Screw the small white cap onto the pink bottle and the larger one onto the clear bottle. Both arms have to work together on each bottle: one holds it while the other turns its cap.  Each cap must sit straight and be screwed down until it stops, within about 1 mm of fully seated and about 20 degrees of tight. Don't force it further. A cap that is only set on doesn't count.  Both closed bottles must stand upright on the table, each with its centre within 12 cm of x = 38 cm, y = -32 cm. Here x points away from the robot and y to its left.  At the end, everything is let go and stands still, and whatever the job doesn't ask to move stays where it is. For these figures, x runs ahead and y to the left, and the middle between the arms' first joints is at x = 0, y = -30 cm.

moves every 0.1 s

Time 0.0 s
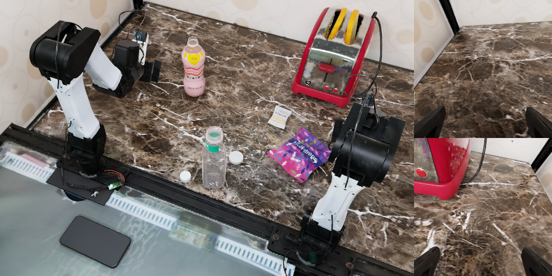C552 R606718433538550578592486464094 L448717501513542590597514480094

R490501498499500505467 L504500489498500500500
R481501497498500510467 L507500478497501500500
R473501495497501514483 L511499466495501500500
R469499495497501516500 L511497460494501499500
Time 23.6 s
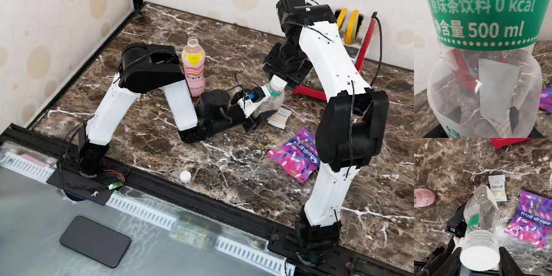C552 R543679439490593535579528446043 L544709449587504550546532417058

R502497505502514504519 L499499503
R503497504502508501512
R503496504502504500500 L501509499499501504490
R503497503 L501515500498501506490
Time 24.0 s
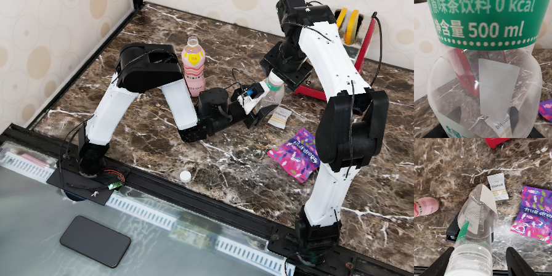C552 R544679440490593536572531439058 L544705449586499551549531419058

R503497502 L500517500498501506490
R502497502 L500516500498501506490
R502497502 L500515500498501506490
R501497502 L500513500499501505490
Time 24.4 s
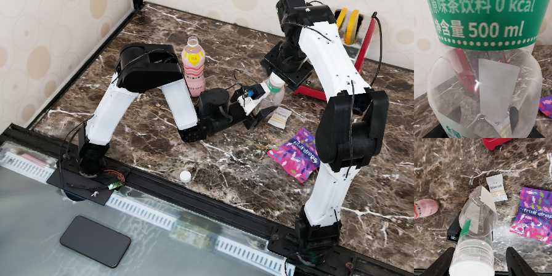C552 R544679440492593536572531438058 L544707449586502551548532418058

R500497502 L500510499499501503490
R500497502 L500506499
R499498501 L500504499
L500504499
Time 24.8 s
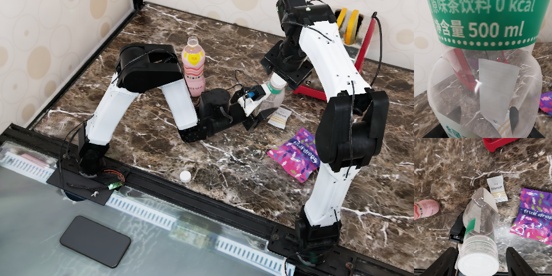C552 R544678440492593537572531438058 L544708449586504551547532418058

L500504500
L500504500
L500503500
L500503500
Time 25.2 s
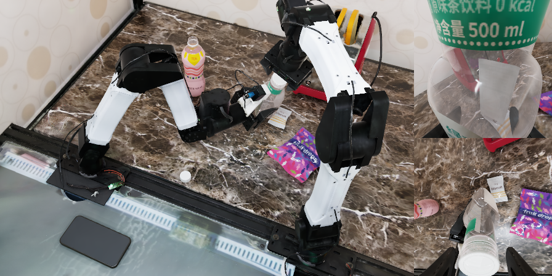C552 R544678440492593537573531439058 L544708449586504550547532418058

L500503500
hold
hold
hold
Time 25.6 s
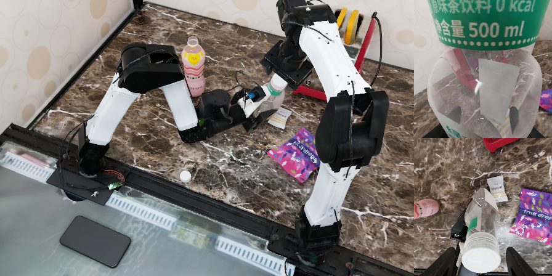C552 R544678440492593537573531439058 L544709449586505550546533418058

L500497500
L500498500
L500498500
L500498500
L500498500
L500498501
R501492497 L500498501
R501485494 L500498500
R502473490 L500498500
R503468484
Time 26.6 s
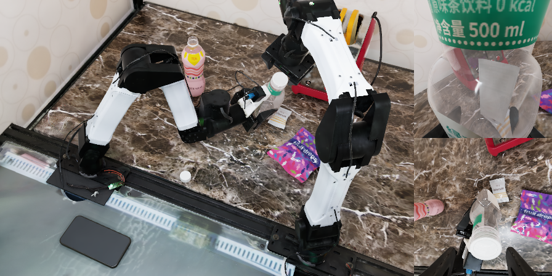C552 R544671440491591540573533440058 L544709449586504550547532418058

R503478485499478491494 L502499509497500499490
R502493486499456482494 L505500518494500499490
R501505489499442476500 L508500532490500499490
R501507492500437474500 L511504541486500499490
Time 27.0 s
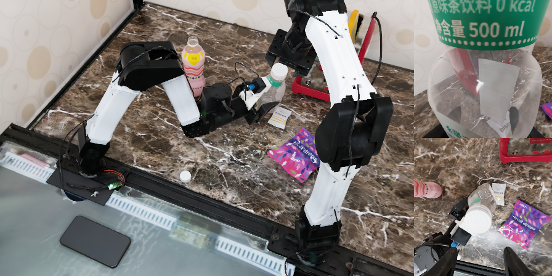C552 R544666438490592539590525464053 L546707453586503551548528417058

R501505495500446478500 L510510534486501501490
R501505496501447479500 L511515532484502502490
R501504497501446479500 L512520531482504503490
R500503497502448480500 L511520531482504503490
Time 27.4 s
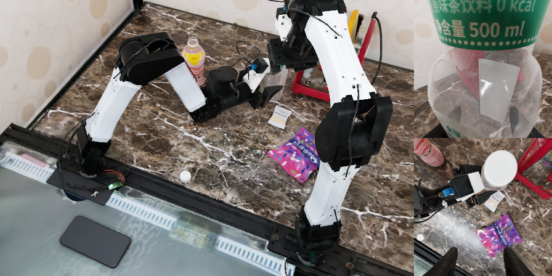C552 R542667436489593535597503523053 L550705468586506551550513415058

R500503497502441478500 L509525531483503503490
R500503497503434475500 L508532526484503503490
R495503494501447481500 L507537514487504504490
R491503490499463487500 L504537506491503504490
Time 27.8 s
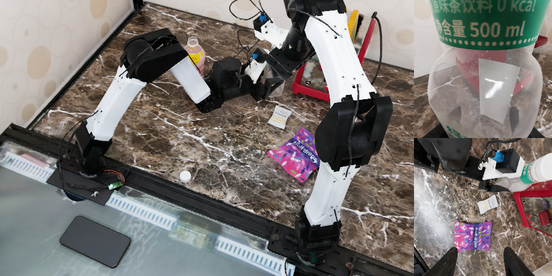C552 R541668434490594533570483569053 L552712477586512550550502413058

R485509487497477493500 L502525500494503504490
R482513485496483496500 L502513499497502502490
R483516485496488498500 L502504500
R487513487497491499500 L500505501
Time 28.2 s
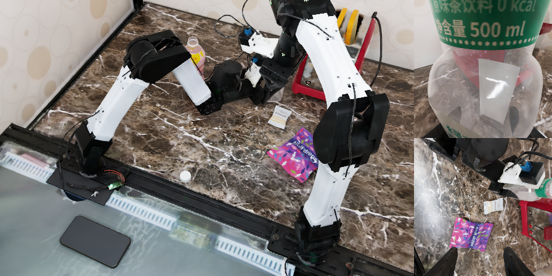C552 R536673430490596526556483581053 L552715476587514548548499413058

R489507490499493500500 L500505501
R490502491501495501500 L500505501
R491502491501495501500 L500505501
R492502490500496501500 L500505502
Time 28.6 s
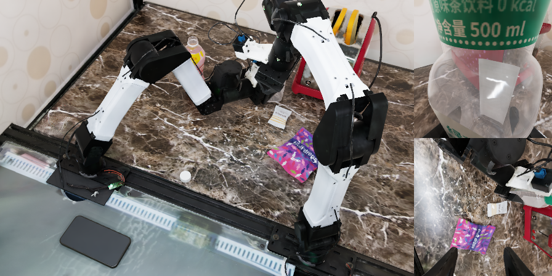C552 R534675429490596525552484584053 L552715476587514547548499412058

R492503491500496501500 L499505502
R492504490499496501500 L499504501
R494503491499497501500 L499504500
R496500492 L499504500499500502537
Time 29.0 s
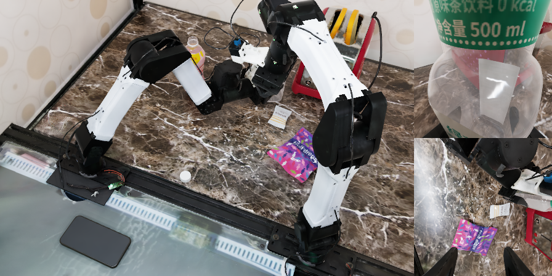C552 R532676428489597524549484586053 L552715477587514547548499412058

R497499493 L499504500499500502537
R498499493 L499504500500500502530
R498499493
R498499494
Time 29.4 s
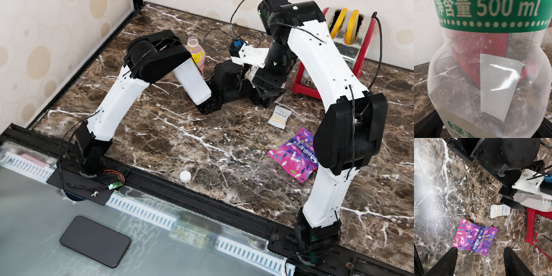C552 R532676427489597524548484586053 L552717477587516547548499412093

R498499496
R498500498
R498501499
R498501499
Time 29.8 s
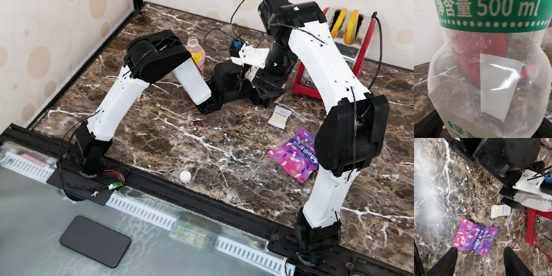C552 R531676426489596524548484586053 L552717477587516547548499412093

hold
hold
hold
hold
R494505497500497499500 L493498496499500501500
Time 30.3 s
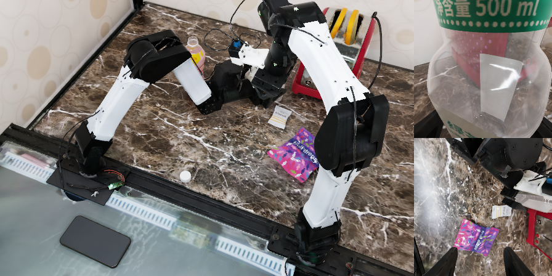C552 R531676426488596524548485586053 L552717477587516547548500412093

R489509493499494498500 L486497492
R480517487498489498500 L475495486498500504500
R475520485498486497500 L468483483498500503500
R481516489499489498500 L477472487
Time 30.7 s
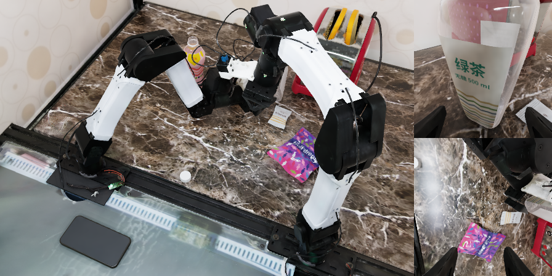C552 R525681422488597519539487591053 L545722473585525546548500412093

R480515491500489498500 L476470488500498499500
R479516491500489498500 L470479486498497502500
R479518489499489498500 L465487484496496504500
R476519488499487498500 L463484484496494503500
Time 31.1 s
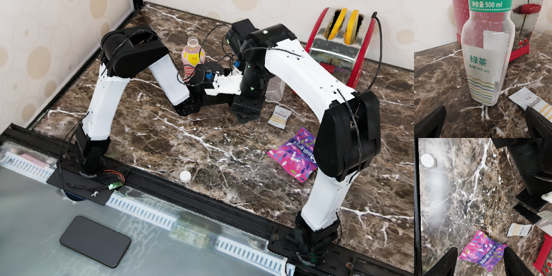C552 R517688416487598514524490596053 L534716468584527547549500413093

R477520489499488498500 L462484485496492502500
R476521489499488498500 L460487486496490502500
R475523488498487497500 L459489484496489501500
R474525489497487497500 L458490485496488501500
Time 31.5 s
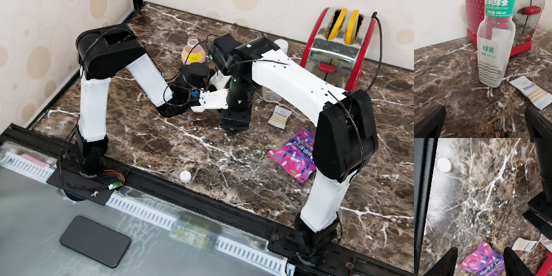C552 R509694410487599511510490599053 L522713463579531553556500417093

R475527490497487496500 L458491486495488500500
R475531489496487495500 L457490488496487499500
R475531488496487495500 L455491489497486499500
R475530489496488495500 L455494490497486499500
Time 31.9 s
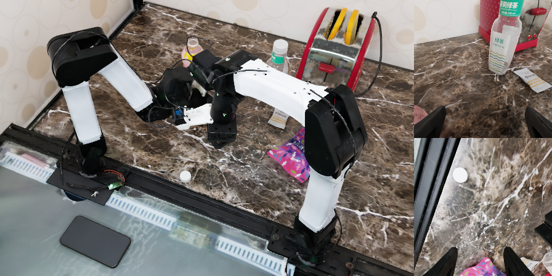C552 R500702405489599506495493600053 L509710459573533560564498423093

R475530490496488495500 L454494496498486499500
R475531489495487495500 L452494501499485499500
R476531489495488494500 L453495503500486499500
R476529490496488494500 L454495507500486499500
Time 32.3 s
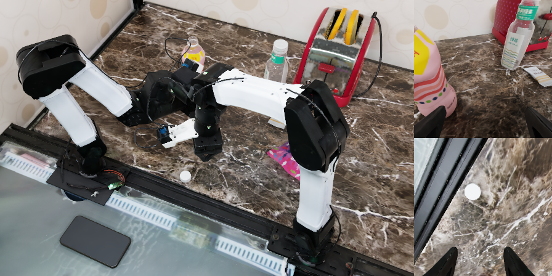C552 R492710400492600501482498598053 L496707458567531568572498430093

R478526492496489495500 L457496511500486500500
R479520495497490496500 L461498512500486501500
R482515498498492497500 L467500510500488501500
R487510499499494497500 L475504506499491502500
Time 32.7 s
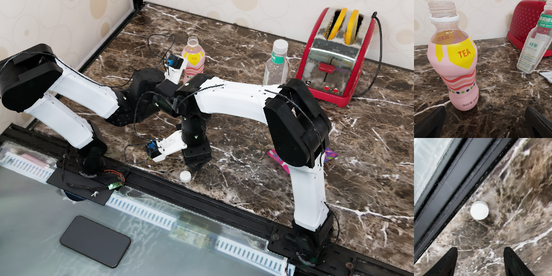C552 R487716398496600498472501596053 L487704461560529575578498438093

R490510499499495497500 L478504506499492502500
R491510500498495497500 L481503505500493501500
R492510500498496496500 L481501506500493500500
R493510500498496496500 L482501505500494500500
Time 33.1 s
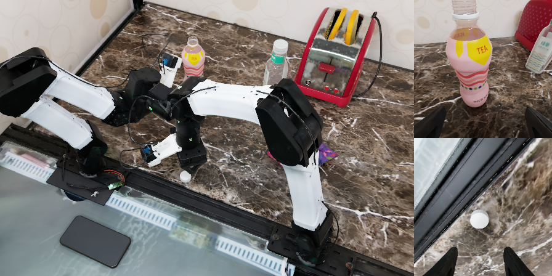C552 R483718397497600497467502595053 L482704463555529579582500443093

R494509499498496496500 L484500505500495500500
R495509499498496496500 L485500504500495500500
R496509499498497496500 L486502503500495501500
R497509498498497496500 L487502502500496501500
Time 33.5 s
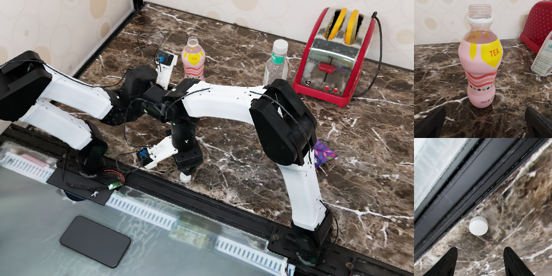C552 R481719397498600497465502594053 L480703464552528580584499446093

R499507499498498496500 L489502501500497501500
R500506500499499497500 L491502501500497501500
R501505501499499497500 L493503500
R502505500499499497500 L494503500
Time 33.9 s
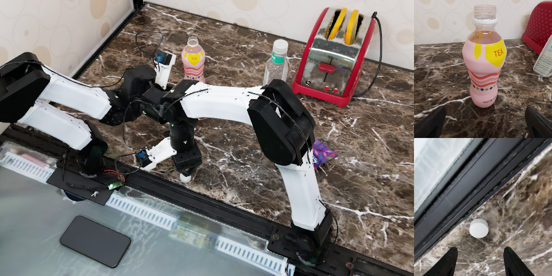C552 R481720396498600496463503593053 L478703465551528581585499447093

R502505500499499497500 L494503500
R502505500499500497500 L494503500
R502505500499500497500 L494502500
R502503500499500497500 L496501500
L498500500
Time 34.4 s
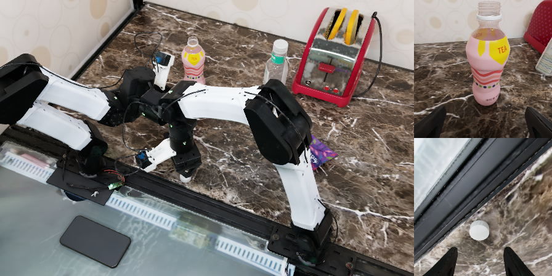C552 R481722396500600495463504593053 L477704465550529582585500448093

hold
hold
hold
hold
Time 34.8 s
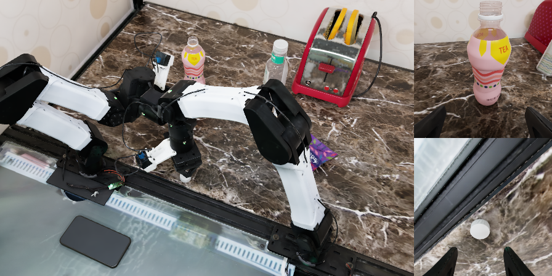C552 R481721396501600495463505593053 L477704465549529582586500448093

hold
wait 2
R500507500 L507510508504500497500
R501515500 L514520516508500495500
R502516500 L515518516509500494500
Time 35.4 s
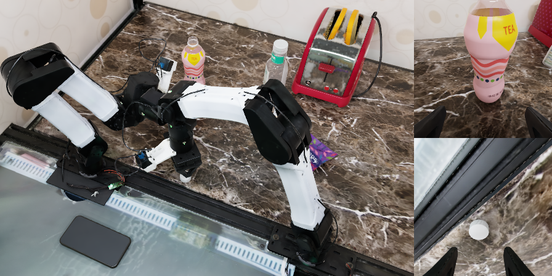C552 R481722396501600495463505593053 L477715467546534582586505449093

R503520499 L521500522512501490500
R502519499 L528469529516502481500
R501519500 L530469533515502482500
R501517500 L528476528512503486500
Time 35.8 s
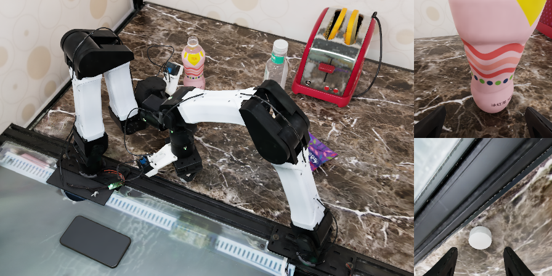C552 R482727396501600495463505593053 L482719475547526584587504451093

R501513500 L521478517510503489500
R501511500 L518482514507503492500
R502510500 L515486513505503494500
R503511499 L514490514504502496500
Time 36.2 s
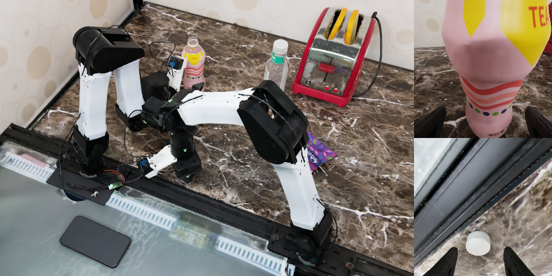C552 R481728396500600496463504593053 L486715479549518585587501451093

R503511499 L512494511503502497500
R503510499 L511496509502503498500
R503510499 L511496509502503498500
R503510499 L511496510502502498500
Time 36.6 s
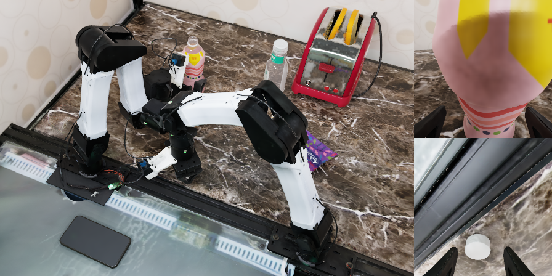C552 R481730396500600496463504593053 L487714482549517586587500450093

R504510499 L511498509502502499500
R503509499 L509499506
R504508499 L507500504
R504507499 L506499503
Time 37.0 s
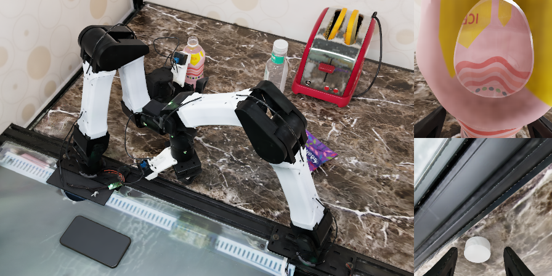C552 R481730396500600496463504593053 L489714483549516586587500450093

R504506499 L505499503
R504506498 L505498503
R503505499 L505498502
R502503500 L505498501
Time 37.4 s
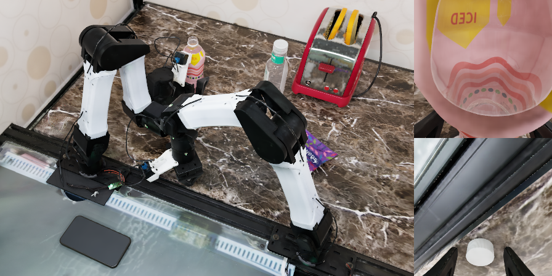C552 R482732396501600495463505593053 L489715484550516585586501449093

L503498501
L502498500
L501498500
hold
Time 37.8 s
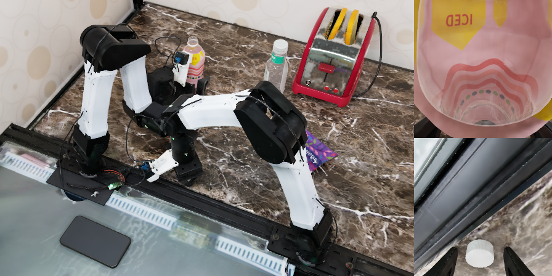C552 R482732396501600495463505593053 L490714484551516585586500449093

hold
hold
R500500500500500500473 L500499500500500500460
R500500499500500500473 L500500500499500500460
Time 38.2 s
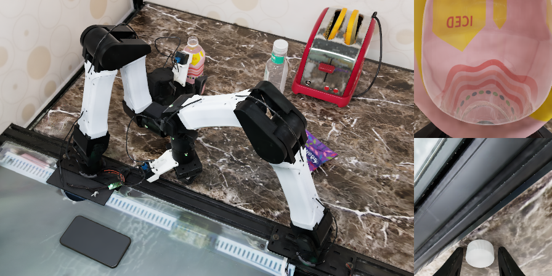C552 R482732396501600495463505593040 L490714484551515585586500449074

R500500500500500500486 L500500500499500500460
L500500500499500500460
L500500500499500500460
L500500500500500500460
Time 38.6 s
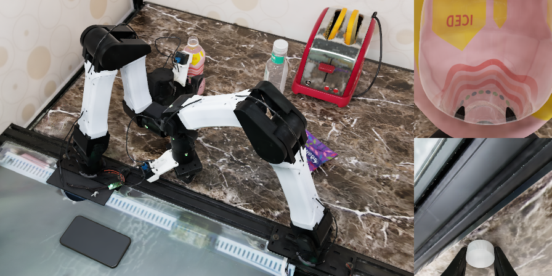C552 R482732396501600495463505593029 L490714484551515585586500449049

R500500500500500500507 L500500500500500500460
R501490501 L501493498500501500490
R502481502500499501500 L502487495501502501490
R507467505502496503500 L505485487502504503490
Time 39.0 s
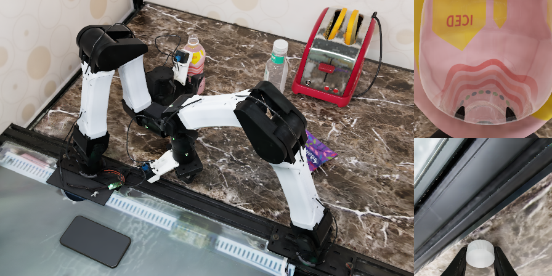C552 R482732395502600495463506593029 L490713484551516585586500448049

R509454510504494505500 L508485479504506506490
R509448513505494507500 L508494476504507508490
R511445516507492508500 L508501473504508510490
R514448516508490508500 L506503473505508510490
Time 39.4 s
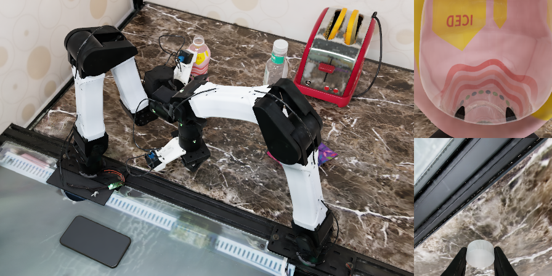C552 R486720399497600498457501590029 L494708477557514581581507442049

R517451516508489507500 L507501473506508510490
R518450517509488507500 L507498472507508509490
R519451517510488507500 L508497473507508508490
R518451517511488507500 L506498474507507508490
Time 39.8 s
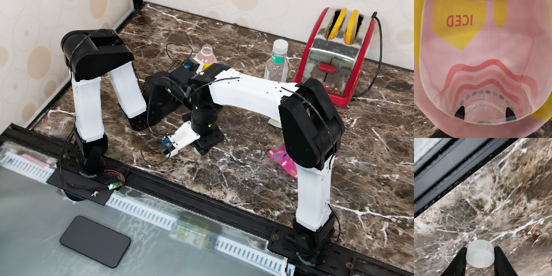C552 R492711403492600503450493586029 L497708470563515576574515435049

R518449517512487506500 L506499474508507508490
R518448518513487506500 L505499474508507508490
R517449518513488505500 L505499475508507508490
R519449518513488504500 L505496475509507507490
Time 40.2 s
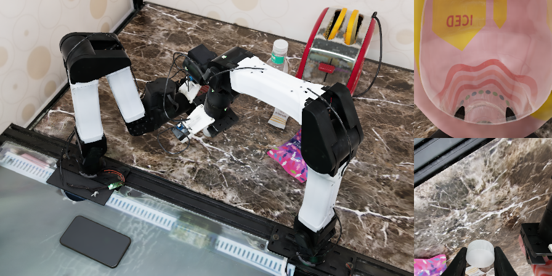C552 R499698409486598513440481578029 L501708461570515570565526429049

R520449517514488503500 L506496475509508507490
R520450516514488503500 L505498475508508507490
R520451515515488502500 L505498476508507506490
R518453514514489502500 L504499477508507506490
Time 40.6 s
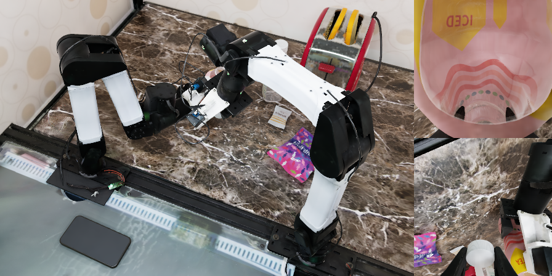C552 R506687414483596521433473569029 L504706453576514564557534425049

R516457512513491501500 L503500480507506506490
R514461510512492501500 L501499484507504505490
R510469506509494501500 L500499489505502503490
R509472505509495501500 L499500490504502503490
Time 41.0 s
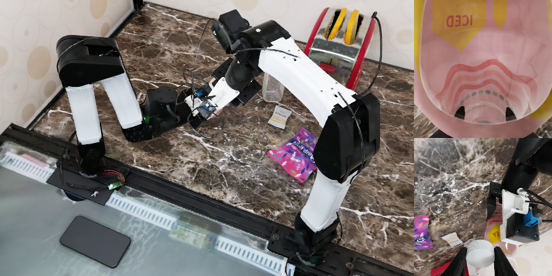C552 R509681417482595527428469562029 L506706448579514560551540424049

R508473505508496502500 L499500491504502503490
R508472505508497502500 L499500490504502502490
R507472505508498502500 L499500490504502502490
R506473503508498502500 L498500491503502502490
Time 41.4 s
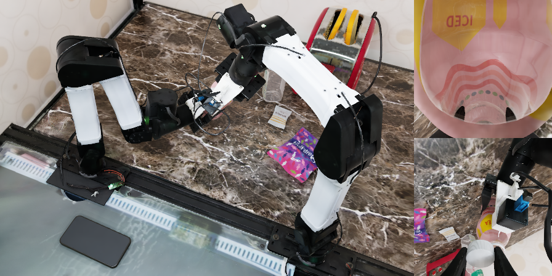C552 R511678419482594529426467558029 L507706445580514558547544423049

R506475503508498502500 L498500492503502501490
R507474503508498502500 L499499492503502501490
R507474504508499503500 L499499492503502501490
R505476503507499503500 L498499494
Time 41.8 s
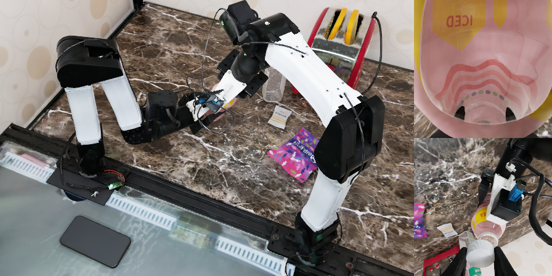C552 R513676420482593531424467556030 L508706444582514556545546423049

R504479501506500503500 L498499496
R502480500506500503500 L497499497
R502481500506500503500 L497499497
R502481500506501503500 L497499497
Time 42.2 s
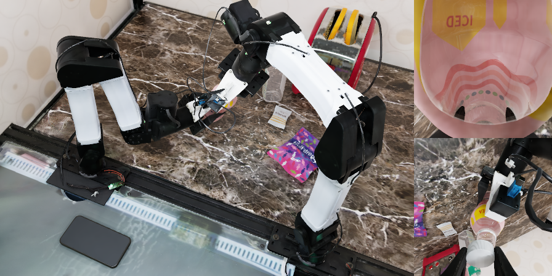C552 R513675420482593531424466555030 L508707443582515556544547423049

R502481500506501503500 L498498498
R501483501505501503500 L499496500
R501489501503501502500 L499496501
R500497501 L499497500
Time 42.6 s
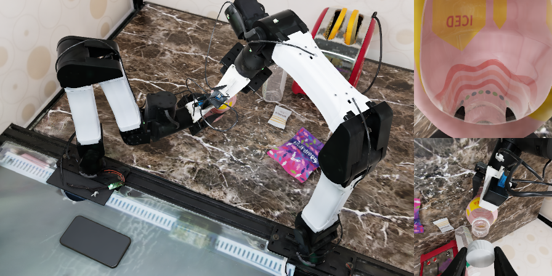C552 R513670420479591536425461554030 L507707443582514556544547424049

R500502501
R500502501
R500502501
R500502501
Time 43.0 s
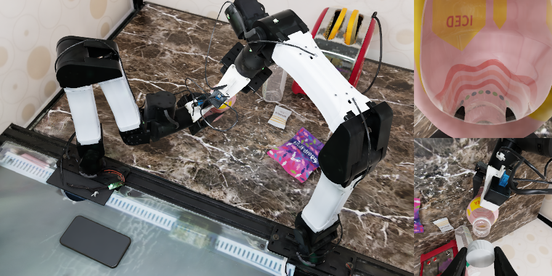C552 R514670420479591536425461554030 L507706443582513556545547424049

R500502501
R500502501
R500502500
R500502500
hold
R500502500
R499505503
R498508505501500499500
R497514509
R496519510
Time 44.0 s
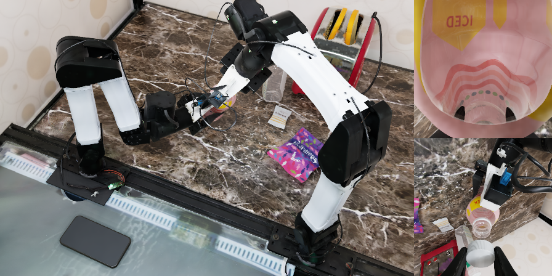C552 R514671421480591537425461554030 L507706443582513556545547424049

R495518509
R495516509
R495513509
R496512508
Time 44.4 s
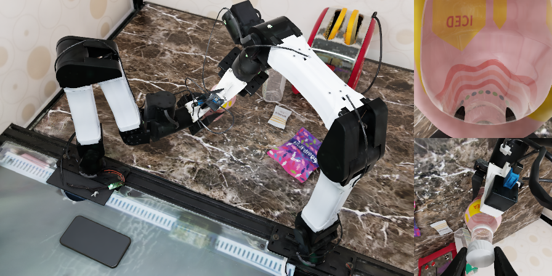C552 R512676423480591537425462554030 L507706443582513556545547424049

R496512507
R497512507
R497511505
R497512505
